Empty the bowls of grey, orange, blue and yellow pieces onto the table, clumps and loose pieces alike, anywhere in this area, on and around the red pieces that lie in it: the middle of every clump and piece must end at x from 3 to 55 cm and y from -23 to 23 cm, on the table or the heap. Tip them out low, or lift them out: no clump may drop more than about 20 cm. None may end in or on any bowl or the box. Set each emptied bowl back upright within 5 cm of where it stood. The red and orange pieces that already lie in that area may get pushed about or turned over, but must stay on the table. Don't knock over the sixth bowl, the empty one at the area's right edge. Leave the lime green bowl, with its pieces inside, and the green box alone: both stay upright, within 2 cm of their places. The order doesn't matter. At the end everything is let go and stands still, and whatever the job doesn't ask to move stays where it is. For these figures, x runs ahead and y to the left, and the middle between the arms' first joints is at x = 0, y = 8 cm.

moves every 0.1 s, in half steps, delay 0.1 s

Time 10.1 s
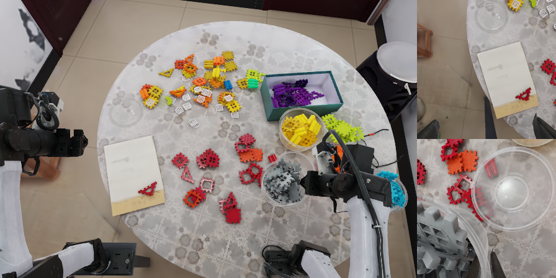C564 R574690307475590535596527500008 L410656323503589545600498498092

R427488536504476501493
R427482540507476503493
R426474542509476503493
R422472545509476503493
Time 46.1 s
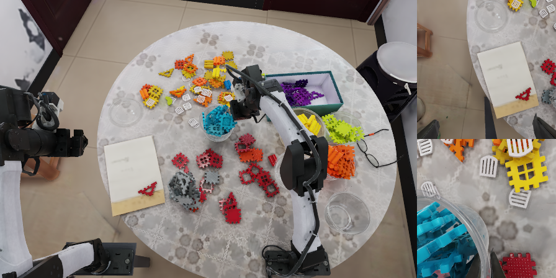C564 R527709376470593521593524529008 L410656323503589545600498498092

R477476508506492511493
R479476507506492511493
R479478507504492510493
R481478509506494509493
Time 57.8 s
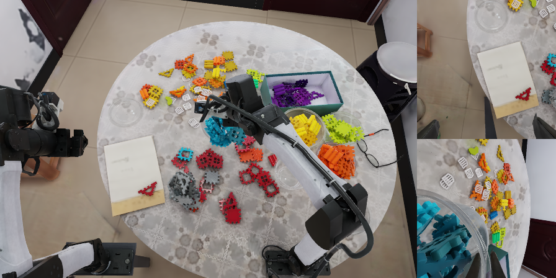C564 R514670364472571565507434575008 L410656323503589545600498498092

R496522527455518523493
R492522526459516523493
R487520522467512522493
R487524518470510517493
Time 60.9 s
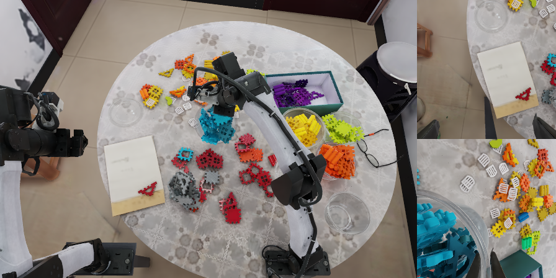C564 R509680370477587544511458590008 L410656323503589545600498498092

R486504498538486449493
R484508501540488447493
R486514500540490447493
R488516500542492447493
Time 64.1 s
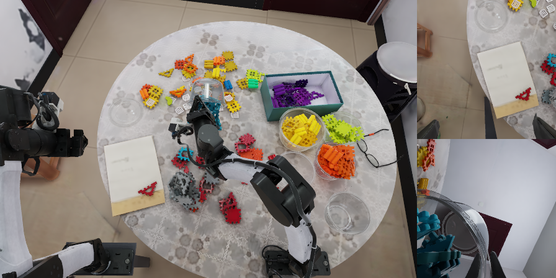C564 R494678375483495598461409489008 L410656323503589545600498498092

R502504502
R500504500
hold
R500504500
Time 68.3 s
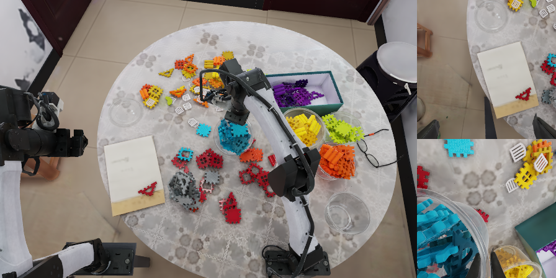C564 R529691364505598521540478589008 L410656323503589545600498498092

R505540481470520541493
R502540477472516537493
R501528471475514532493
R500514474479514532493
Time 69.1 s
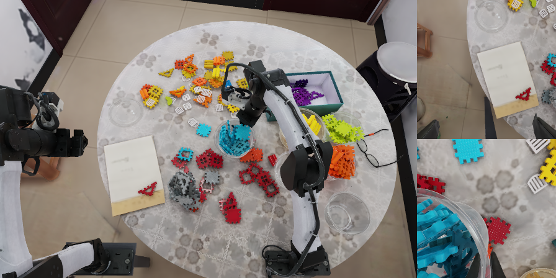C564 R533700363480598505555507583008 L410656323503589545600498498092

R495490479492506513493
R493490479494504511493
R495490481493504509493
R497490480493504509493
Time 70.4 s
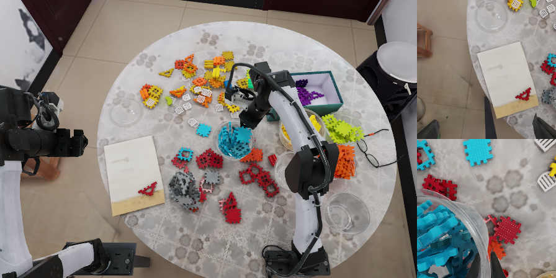C564 R533699360472596502557516580008 L410656323503589545600498498092

R464474542531492467493
R458490539535492464493
R467508532535492466493
R478506530540494469493
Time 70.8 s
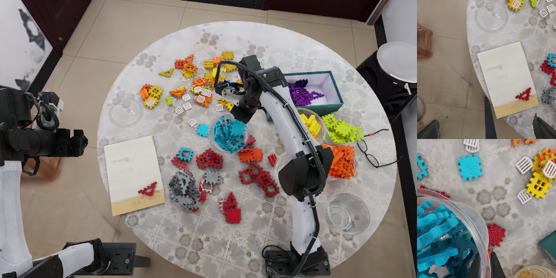C564 R526692365481596519554494584008 L410656323503589545600498498092

R488498516542494471493
R488474512546492474493
R485466508548492470493
R483474507545492466493
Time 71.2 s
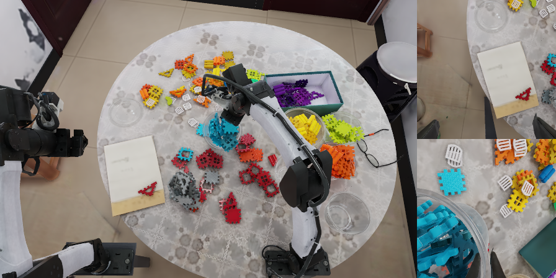C564 R522693369488592537551474582008 L410656323503589545600498498092

R483486505542492461493
R486494504542494457493
R490492504544496456493
R492488501546496458493
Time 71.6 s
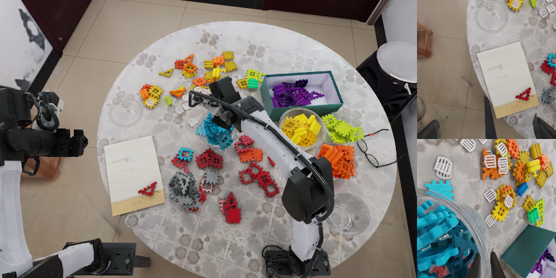C564 R515692370496581559541448575008 L410656323503589545600498498092

R495488497548498458493
R499490494548498456493
R502494489546500456493
R504496485545502454493
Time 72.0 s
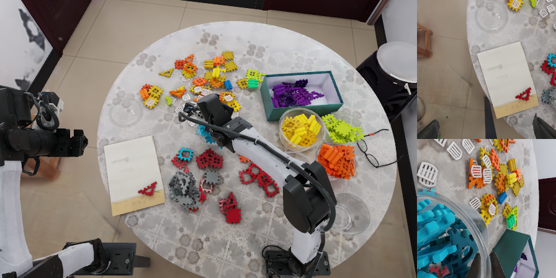C564 R511692370501564577531426560008 L410656323503589545600498498092

R505488481545502454493
R506478477545502454493
R508474474546502456493
R510474472546504456493
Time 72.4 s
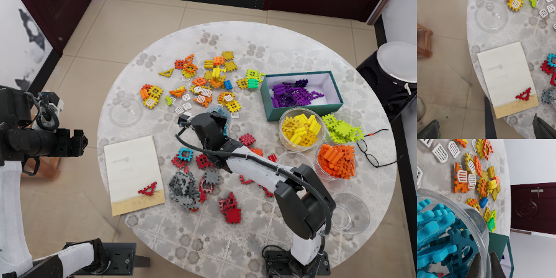C564 R508692369505541591519410539008 L410656323503589545600498498092

R511484468541506455493
R513496466539506453493
R509514468537506452493
R505542471530508449493
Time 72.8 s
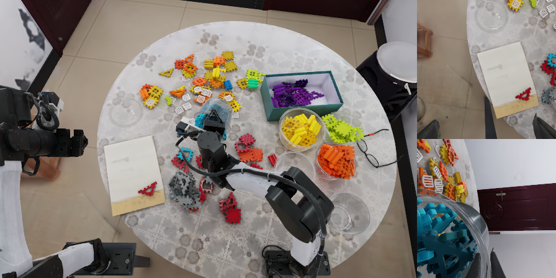C564 R507685366505513599513402513008 L410656323503589545600498498092

R505552481525508443493
R505540491523508444493
R508508511512506451493
R506490527500504460493
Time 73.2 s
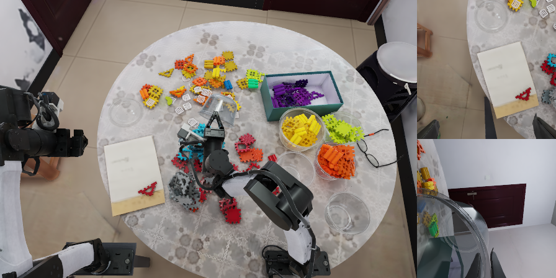C564 R509681362506484599499401484008 L410656323503589545600498498092

R510478535496504472493
R510452535502504488493
R502446522506502499493
R498460512506502501493
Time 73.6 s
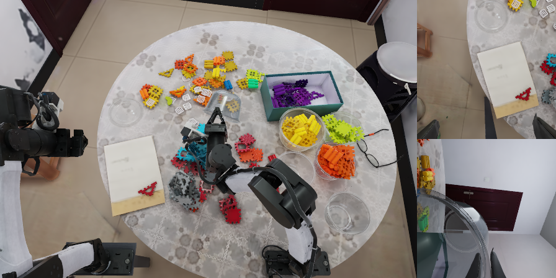C564 R511680367504486599484402487008 L410656323503589545600498498092

R495482507
R497490509
R497490509
R497490509
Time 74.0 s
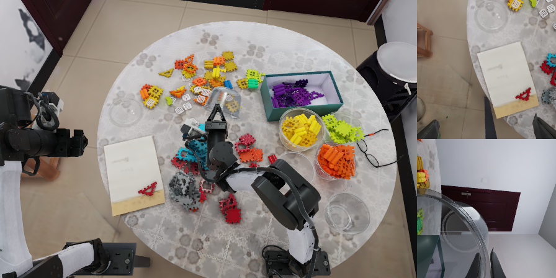C564 R510677367504485599485402485008 L410656323503589545600498498092

R499496506
R503504504
R502508502
R502510502
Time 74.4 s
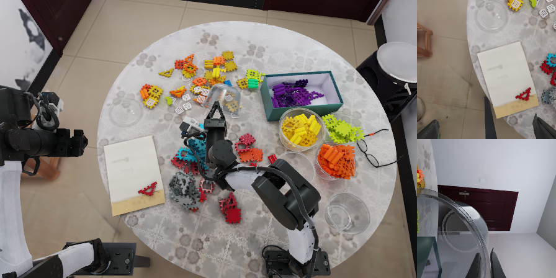C564 R510675368504483598485402484008 L410656323503589545600498498092

R500510502
R500510502
R500510500
R498510500
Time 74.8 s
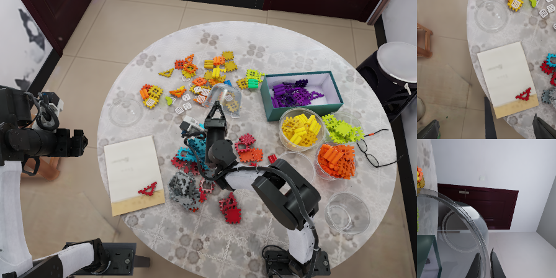C564 R510675368505483598485402484008 L410656323503589545600498498092

R498510500
R498508500
R498504500
hold
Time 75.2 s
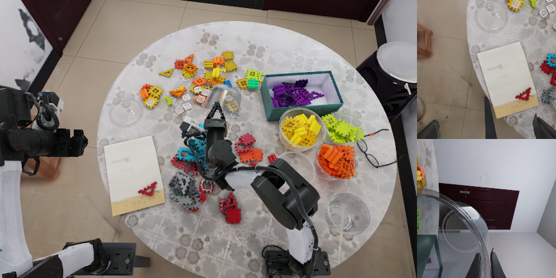C564 R510676368505484599484402485008 L410656323503589545600498498092

hold
R502478502495504509493
R505454503490506516493
R529410493492512536493
R554358481497518555493
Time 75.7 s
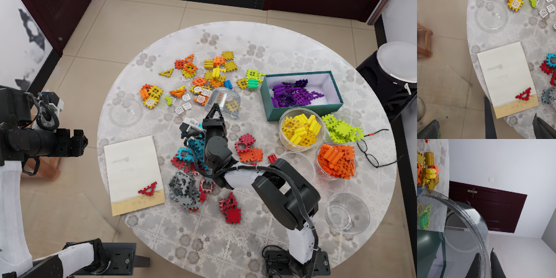C564 R510680370507494600479402496008 L410656323503589545600498498092

R547362480509514553493
R561388476511514553493
R574438472501514542493
R590454467497516541493
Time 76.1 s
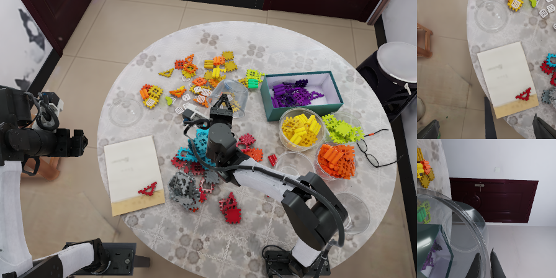C564 R516665367515500599497400501008 L410656323503589545600498498092

R574454470502514538493
R576468467502512538493
R581490465496512535493
R593496461492514538493
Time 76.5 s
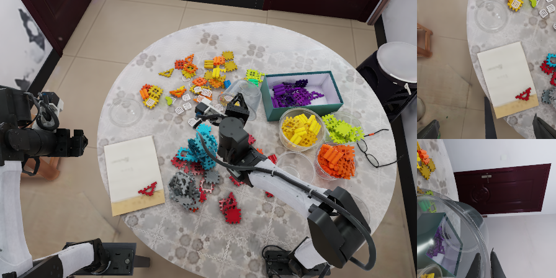C564 R526659364520506598509401504008 L410656323503589545600498498092

R572486468500510535493
R568486469502510538493
R572500466496508535493
R583506462494510535493
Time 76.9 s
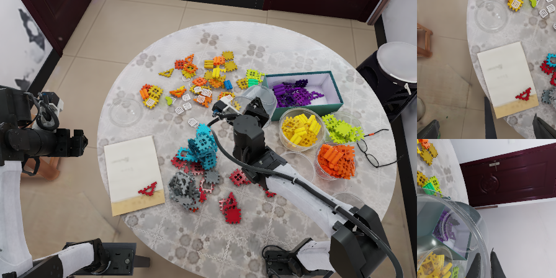C564 R540659359528516595523403510008 L410656323503589545600498498092

R562496470500506535493
R560498470500506535493
R566508467495506533493
R577512463494508535493
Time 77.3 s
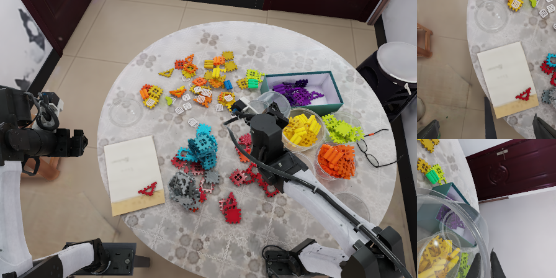C564 R550659356530523592534407512008 L410656323503589545600498498092

R558504468497506533493
R554504469497506533493
R560508468493506534493
R572502466494508535493
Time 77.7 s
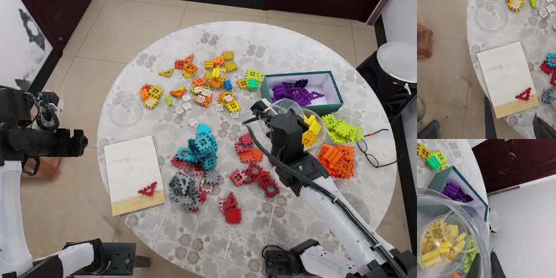C564 R562660351533533589545412515008 L410656323503589545600498498092

R550490474501504532493
R547482476503502532493
R552482473499504533493
R566476469498506535493
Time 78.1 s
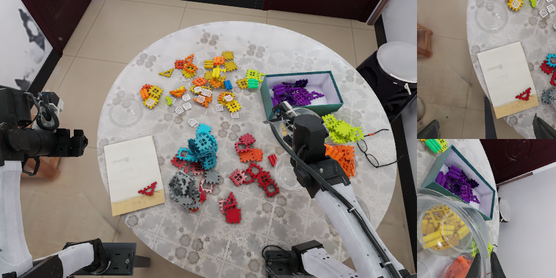C564 R577663346535545582558421519008 L410656323503589545600498498092

R541468479505502532493
R539468479507502531493
R545476475501502532493
R560478470499504533493
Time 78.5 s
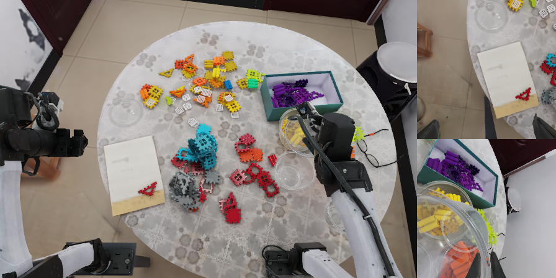C564 R588663341534554577569430519008 L410656323503589545600498498092

R539474479504500528493
R535476480504500528493
R541482477501502528493
R556484473499508529493
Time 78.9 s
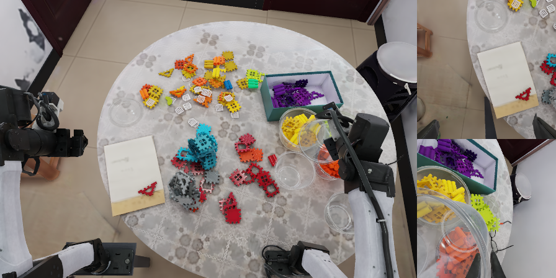C564 R598662337532560573577439516008 L410656323503589545600498498092

R534488486502502522493
R534490486502502522493
R543492479498506525493
R559492474498510527493
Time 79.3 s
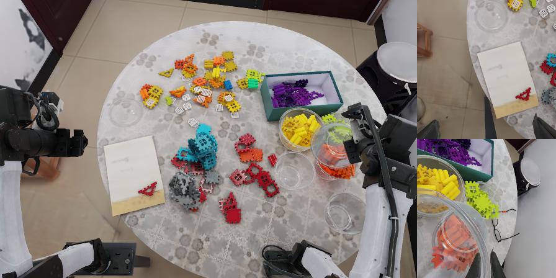C564 R610662331530568567587451511008 L410656323503589545600498498092

R561492474498510527493
R559494474501510528493
R559494474500510526493
R559496474500510526493
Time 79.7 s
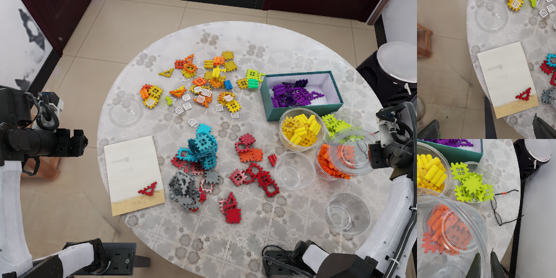C564 R622663325528575559593464503008 L410656323503589545600498498092

R561496474502510526493
R563496474502510526493
R537492488505504515493
R537494488505504515493
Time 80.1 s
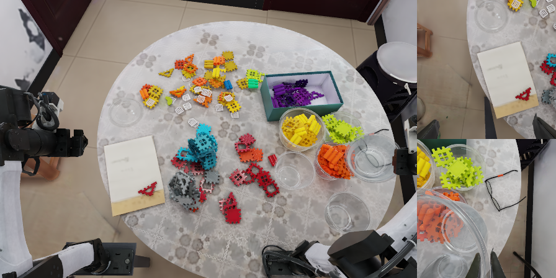C564 R636665318522583552597479492008 L410656323503589545600498498092

R542496481503506520493
R562500472502512524493
R542502485503506516493
R540502485505506515493
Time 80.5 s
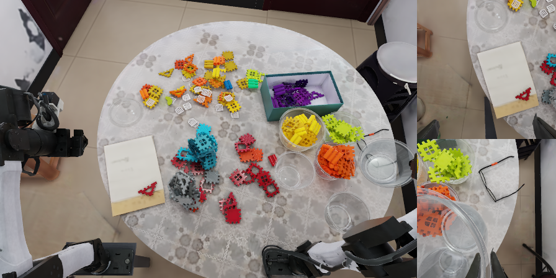C564 R645666313516586548598490484008 L410656323503589545600498498092

R545498479505508519493
R564502471504514522493
R544504485505508515493
R540508485505508517493
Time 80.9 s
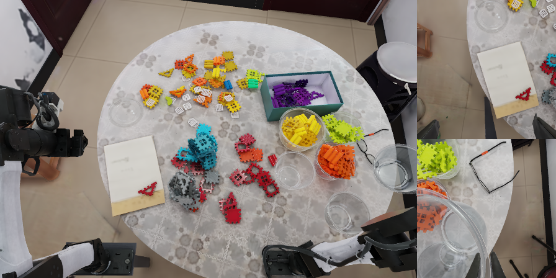C564 R654667308511589545597499477008 L410656323503589545600498498092

R545506479504512522493
R557508475504516522493
R551536478502518526493
R538552484503520530493
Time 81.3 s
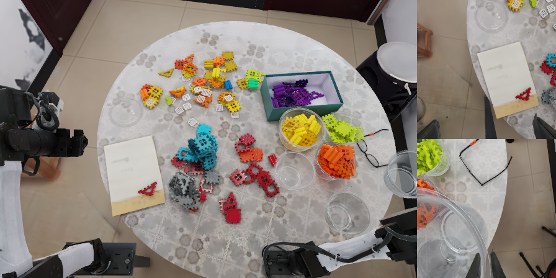C564 R663671303503591541594511468008 L410656323503589545600498498092

R521544491504518526493
R510552498505516521493
R501558504507512519493
R493574505505512521493
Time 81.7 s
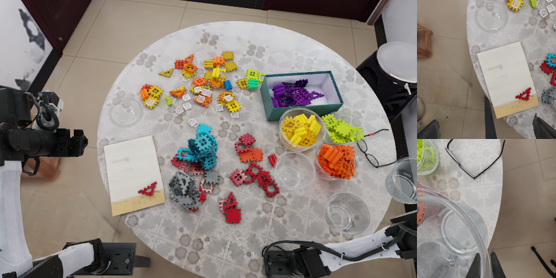C564 R669681300497592539590520461008 L410656323503589545600498498092

R488582502505510517493
R486586502506508513493
R482572501506506511493
R480556501507504507493
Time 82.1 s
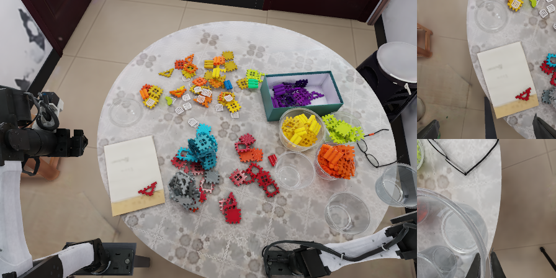C564 R669697300492592539587526458008 L410656323503589545600498498092

R485542505509504503493
R482536503507504503493
R484524503507504503493
R484510503508502501493
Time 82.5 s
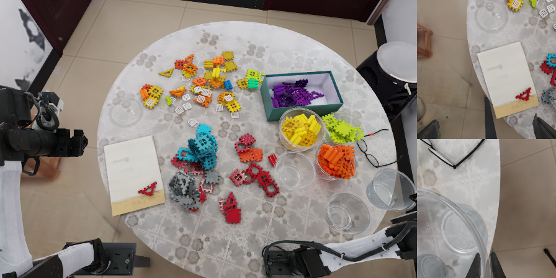C564 R669708300491592539586527457008 L410656323503589545600498498092

R486508504508502501493
R486506504508502501493
R486504504508502501493
R486504504507502503493
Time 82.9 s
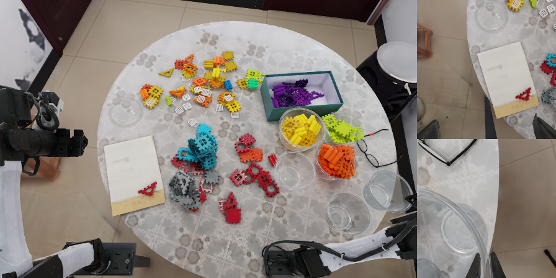C564 R669712300491592539586526457008 L410656323503589545600498498092

R486502504507502503493
R488506504509502503493
R486510504507502503493
R484506503507502503493
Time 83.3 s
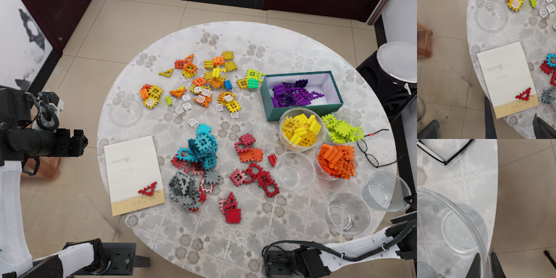C564 R669714300492592539587526457008 L410656323503589545600498498092

R486502502507502503493
R484498503507502503493
R485498505507502503493
R485498505507502503493
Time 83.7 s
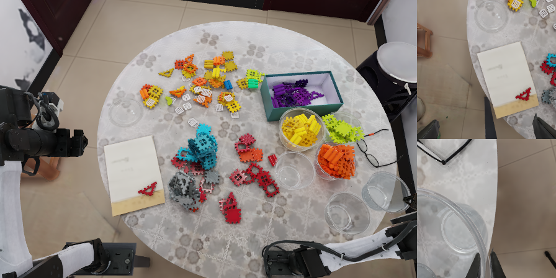C564 R669714300492592539586526457008 L410656323503589545600498498092

R485498505505502503493
R486500504505502505493
R488500504
R492498503
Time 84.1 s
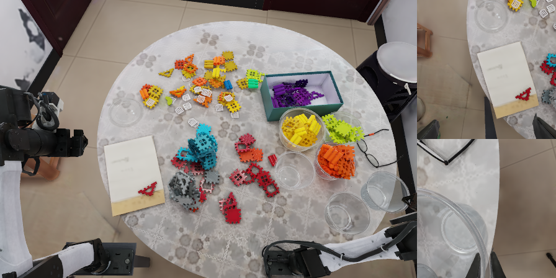C564 R668714300492591541586527457008 L410656323503589545600498498092

R496498501
hold
hold
R498498500500500500525
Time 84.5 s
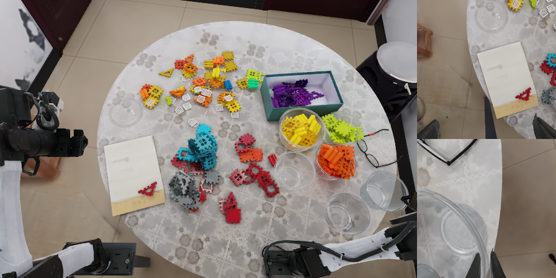C564 R667715300491590542586529457008 L410656323503589545600498498092

R498498500500500500525
R500498500500500500517
R504494501
R504494501
